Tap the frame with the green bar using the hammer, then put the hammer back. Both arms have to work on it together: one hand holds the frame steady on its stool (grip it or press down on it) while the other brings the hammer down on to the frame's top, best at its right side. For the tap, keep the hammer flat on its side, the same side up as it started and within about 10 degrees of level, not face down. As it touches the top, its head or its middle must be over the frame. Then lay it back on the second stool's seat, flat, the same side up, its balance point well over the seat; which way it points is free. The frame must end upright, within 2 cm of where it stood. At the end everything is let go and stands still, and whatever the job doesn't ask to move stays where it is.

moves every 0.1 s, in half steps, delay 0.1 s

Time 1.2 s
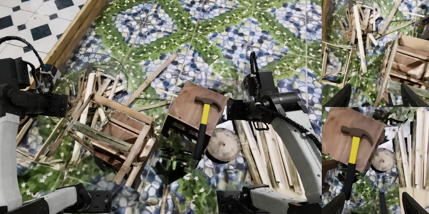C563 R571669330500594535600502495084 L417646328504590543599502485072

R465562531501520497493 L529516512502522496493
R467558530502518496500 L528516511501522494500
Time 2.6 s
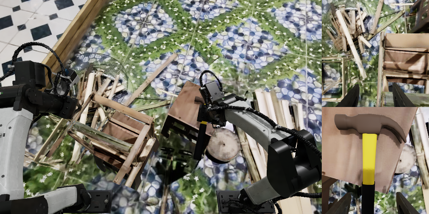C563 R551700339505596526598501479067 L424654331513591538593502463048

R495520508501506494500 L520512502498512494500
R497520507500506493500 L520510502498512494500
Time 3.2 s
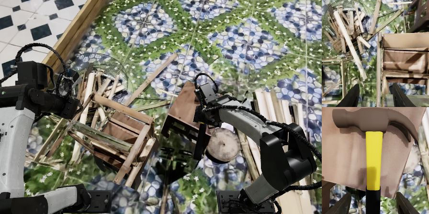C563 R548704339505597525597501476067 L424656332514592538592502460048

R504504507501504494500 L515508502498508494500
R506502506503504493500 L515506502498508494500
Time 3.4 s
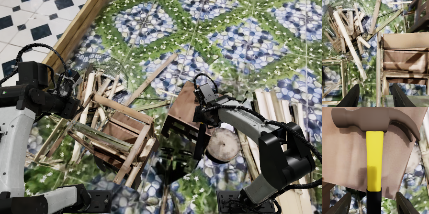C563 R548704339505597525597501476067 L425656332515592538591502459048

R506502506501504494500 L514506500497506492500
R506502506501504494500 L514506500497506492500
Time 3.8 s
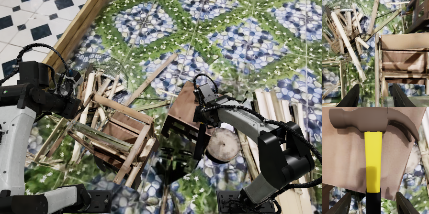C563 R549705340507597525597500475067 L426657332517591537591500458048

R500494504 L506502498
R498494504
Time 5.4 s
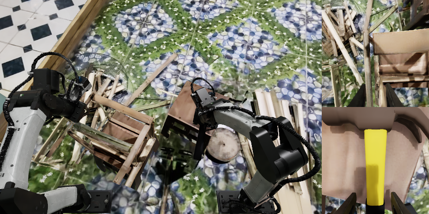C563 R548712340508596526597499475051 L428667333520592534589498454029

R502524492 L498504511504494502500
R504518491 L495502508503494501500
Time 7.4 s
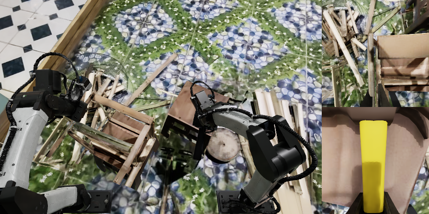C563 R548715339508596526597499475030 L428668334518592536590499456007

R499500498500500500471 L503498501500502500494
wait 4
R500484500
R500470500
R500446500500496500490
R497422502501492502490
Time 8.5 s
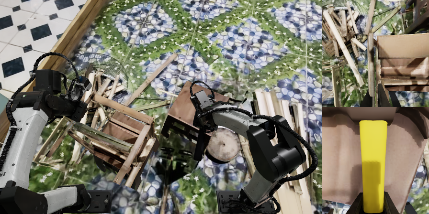C563 R549714338510597523597496476030 L428668334518592536590499456007

R482344513510450508490
R476332522516444511490
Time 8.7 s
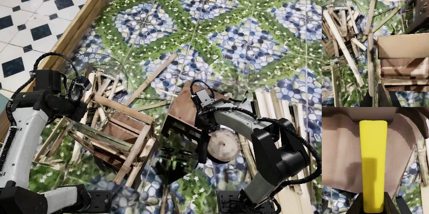C563 R549709335510598519599493484030 L428668334518592536590499456007

R477362524517456513490
R481368515516456511490
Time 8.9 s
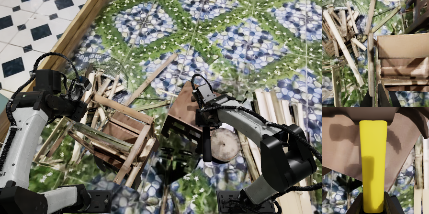C563 R548700336506598521600495496030 L428668334518592536590499456007

R483368506513452509490
R478352502512446511490
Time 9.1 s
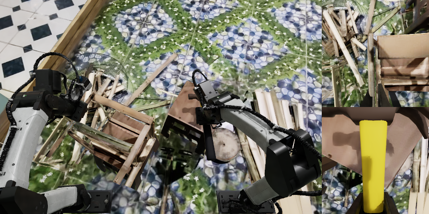C563 R547696335504598521600495506030 L428668334518592536590499456007

R472336504517444515490
R477360508520458516490
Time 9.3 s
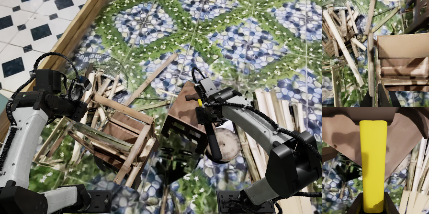C563 R546690335502598519598495518030 L428668334519592536590499456007

R476364499520456516490
R474366488516452514490
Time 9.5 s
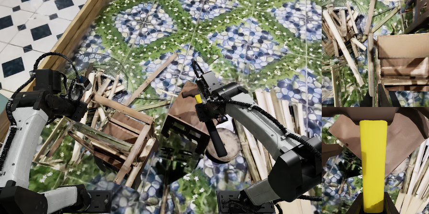C563 R544683335498598521596496528030 L428668334519592536590499456007

R463354479514446515490
R456342476516442518490
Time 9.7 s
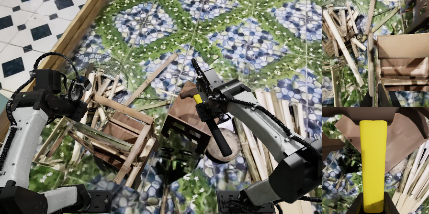C563 R544678334496598519593496537030 L428668334519592536590499456007

R447346465517440520490
R441356452515438519490
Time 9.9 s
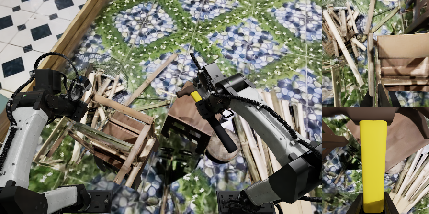C563 R542670333493598520588497547030 L428668334519592536590499456007

R437370438512438519490
R436380432510438520490
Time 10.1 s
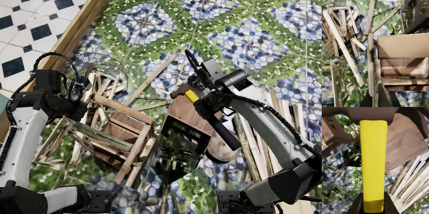C563 R538664331490598519581497559030 L428668334519592536590499456007

R433394431509440518490
R432404430509442518490
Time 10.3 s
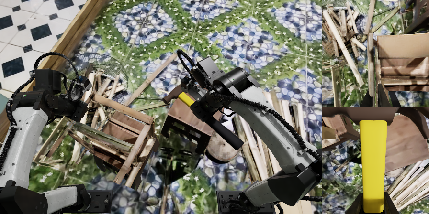C563 R533658326486598517571498570030 L428668334519592536590499456007

R448422448507456519490
R445436447505458518490
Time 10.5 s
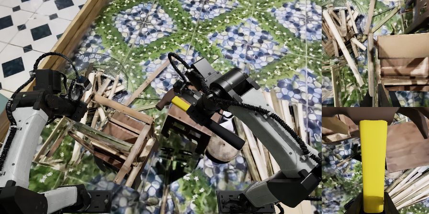C563 R528654321483597515561498579030 L428668334519592536590499456007

R440444446503456517490
R447446458506464517490
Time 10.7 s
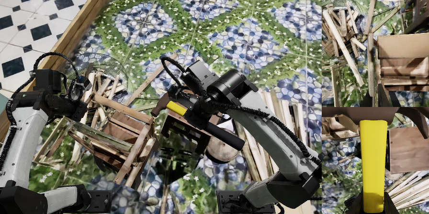C563 R526652317482598512554499584030 L428668334519592536590499456007

R437446450506458520490
R434448445506456520490
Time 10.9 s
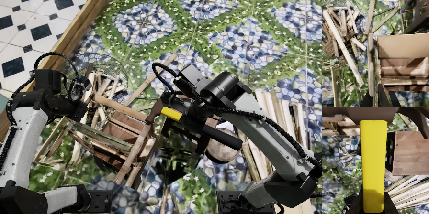C563 R522652314482598510546499589030 L428668334519592536590499456007

R446450456506464520490
R441454452503462519490
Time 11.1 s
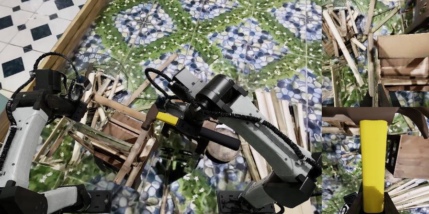C563 R518651310481598508538499593030 L428668334519592536590499456007

R446458456503464519490
R444458457503464519490
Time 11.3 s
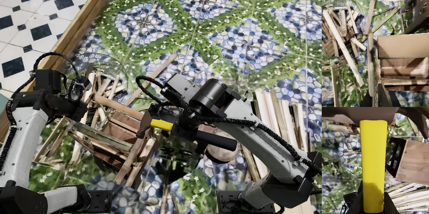C563 R515652307481598506530500595030 L428668334519592536590499456007

R454456465503472519490
R459454469501474521490
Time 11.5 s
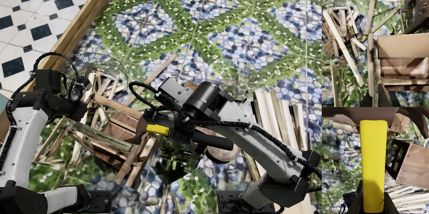C563 R512652304482598504523500597030 L428668334519592536590499456007

R466454472501478521490
R467456471501478521490
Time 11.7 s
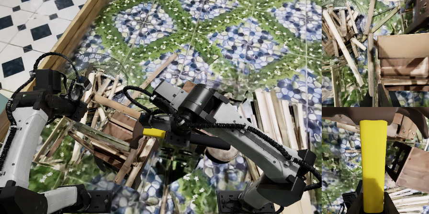C563 R510652303482598503518500598030 L428668334519592536590499456007

R467458471501478521490
R470456474499480522490
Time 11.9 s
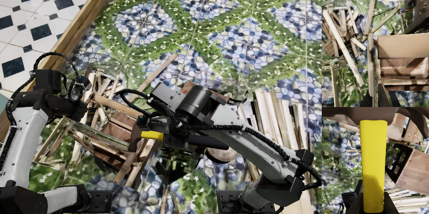C563 R508653301482598503515500599030 L428668334519592536590499456007

R469456477499482522490
R469456477499484522490
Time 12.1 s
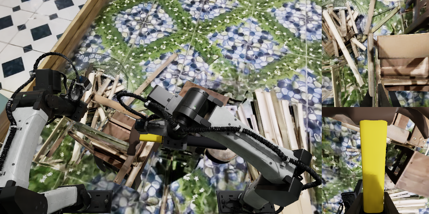C563 R507653300482598502511500599030 L428668334519592536590499456007

R470456474499482522490
R473454477499484522490
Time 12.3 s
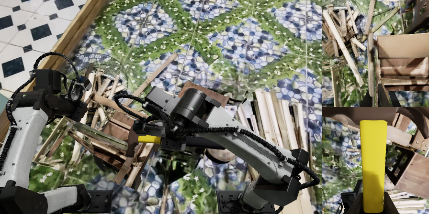C563 R506653299482598502509500600030 L428668334519592536590499456007

R478452483499488522490
R481452486499490522490
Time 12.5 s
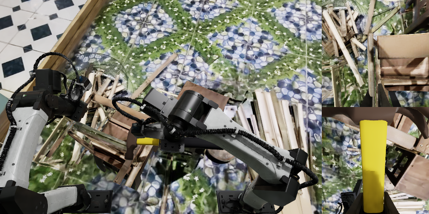C563 R505653298483598501507500600030 L428668334519592536590499456007

R483452487499492522490
R484454486499492522490
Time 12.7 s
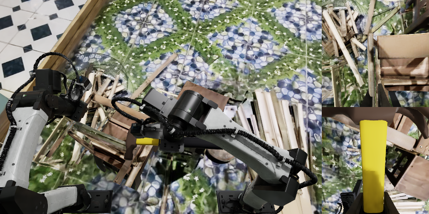C563 R505653298482598501506500600030 L428668334519592536590499456007

R484454486499492522490
R485458488498492520490
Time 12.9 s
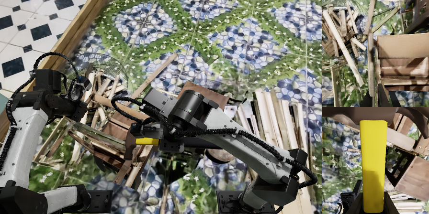C563 R504652298481598501506500600030 L428668334519592536590499456007

R491466489498494515490
R497476492499496510490
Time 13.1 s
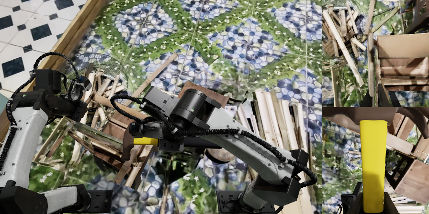C563 R503650298477597500504501600030 L428668334519592536590499456007

R501486494500500507490
R505490497
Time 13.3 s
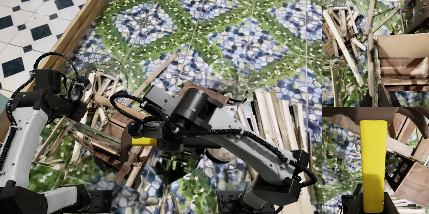C563 R502649297475597499502502600030 L428668334519592536590499456007

R504490500
R504492500
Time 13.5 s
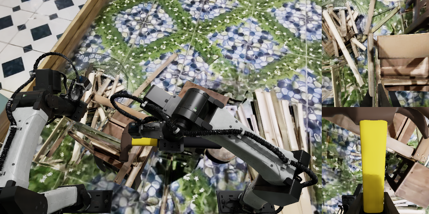C563 R502648297474597499502502600030 L428668334519592536590499456007

hold
R499506503
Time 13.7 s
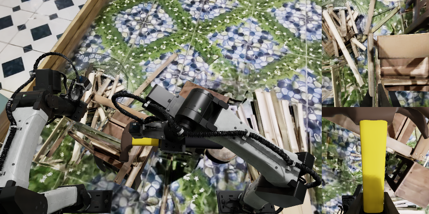C563 R503647296473596500502501600030 L428668334519592536590499456007

R498508504
R498508504
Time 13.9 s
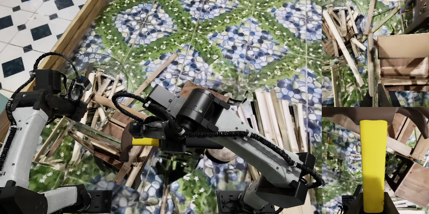C563 R503647296473596500502501600030 L428668334519592536590499456007

R498506504
R498506504
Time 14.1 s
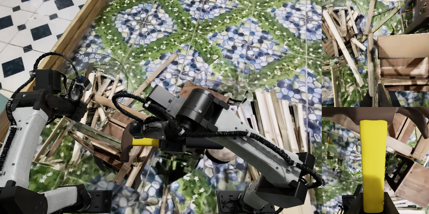C563 R503647296473596500502501600030 L428668334519592536590499456007

R497504502
R495502503
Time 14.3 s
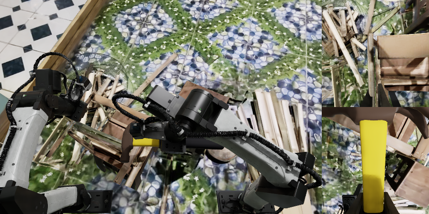C563 R503648296474596499502501600030 L428668334519592536590499456007

R495500503
R495500503
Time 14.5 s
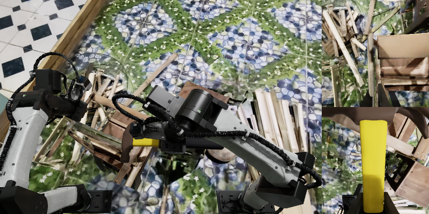C563 R503648296473596499502501600030 L428668334519592536590499456007

hold
hold
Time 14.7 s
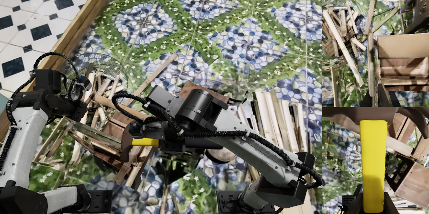C563 R503648296473596500502501600030 L428668334519592536590499456007

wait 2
R499528503500500496490
R497554502500500493490
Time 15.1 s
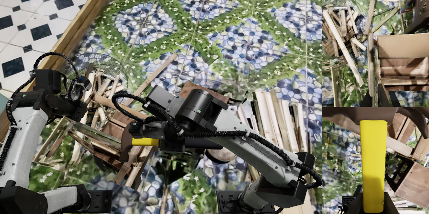C563 R503648296473596500503501600030 L428668334519592536590499456007

R498576504500500493490
R499576506503500493490
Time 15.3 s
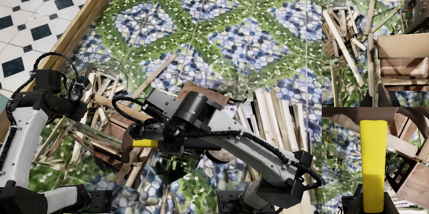C563 R503654296476597498503503600030 L428668334519592536590499456007

R496554505507500500490
R494536506509500504490
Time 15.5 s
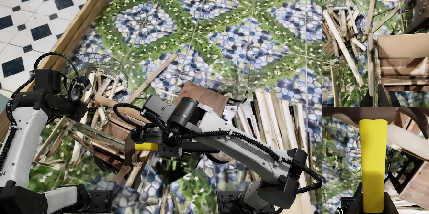C563 R503661296479598496503505600030 L428668334519592536590499456007

R500526504506500498490
R504522502504500495490
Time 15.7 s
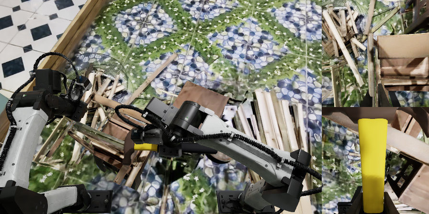C563 R502663297475597498503503600030 L428668334519592536590499456007

R506486501503500493490
R509452499502500492490
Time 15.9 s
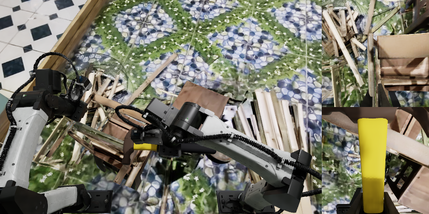C563 R502664297474597499503502600030 L428668334519592536590499456007

R509424499502498492490
R507410500501498494490
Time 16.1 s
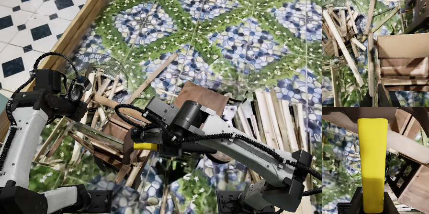C563 R501659297474597499503502600030 L428668334519592536590499456007

R512450497500498488490
R521492492497498483490
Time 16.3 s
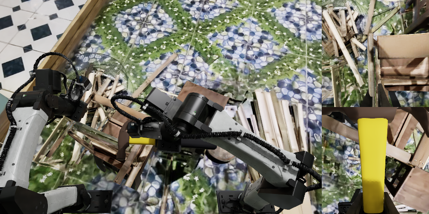C563 R500650298469595502503499600030 L428668334519592536590499456007

R524520489493498478490
R517524494494498480490
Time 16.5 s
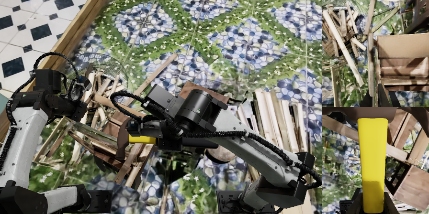C563 R501648298470595502503499600030 L428668334519592536590499456007

R511520498498498485490
R506516501500498488490
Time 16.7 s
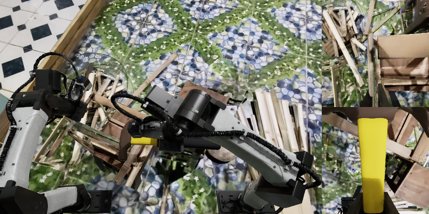C563 R502649297473596500503501600030 L428668334519592536590499456007

R504510500500498493490
R504504500
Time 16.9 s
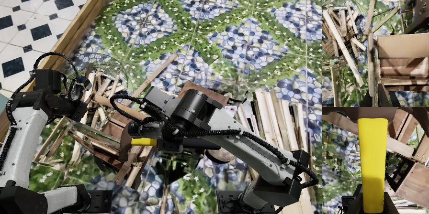C563 R502650297476597499503502600030 L428668334519592536590499456007

hold
hold
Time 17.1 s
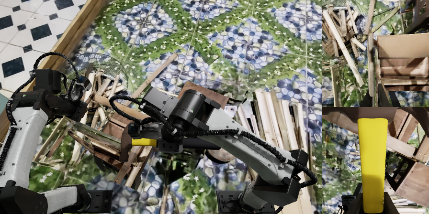C563 R502651297477597499503502600030 L428668334519592536590499456007

hold
hold
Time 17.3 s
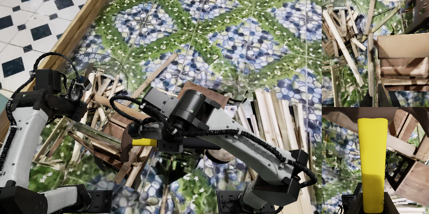C563 R502651297477597499503501600030 L428668334519592536590499456007

hold
hold
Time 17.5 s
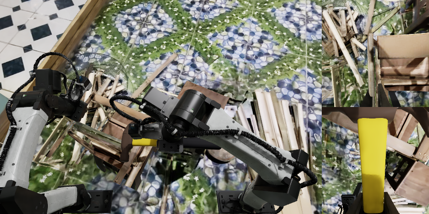C563 R502651297477597499503501600030 L428668334519592536590499456007

R516494525500510500490 L500500500500500500540
R534490550500520500490 L500500500500500500540
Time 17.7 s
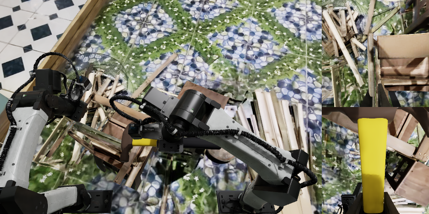C563 R502651297477597499503501600030 L428668334519592536590499456013

R546488565500528500490 L499500498499498498528
R558492580499532498490 L501502497
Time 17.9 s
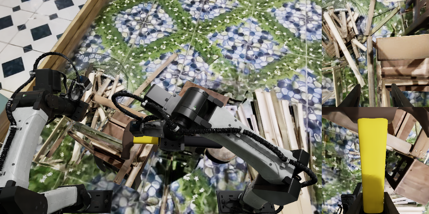C563 R504649300477597501507501600030 L428668335518591536589500454046

R559496579499532498490 L502502496
R557498571499530498490 L502502496
